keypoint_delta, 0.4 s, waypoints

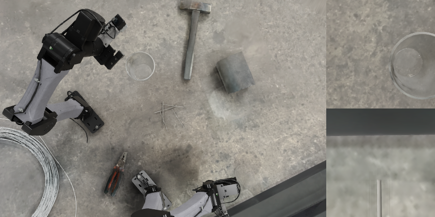R 222 1084 -327, 29 85 -44, -89 7 -45, 2. L -170 822 250, 34 89 30, 65 0 -76, 92. Camera 1134, 0 100 5, 100 0 0

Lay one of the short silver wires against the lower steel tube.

R496508496483498483491494487 L500500500
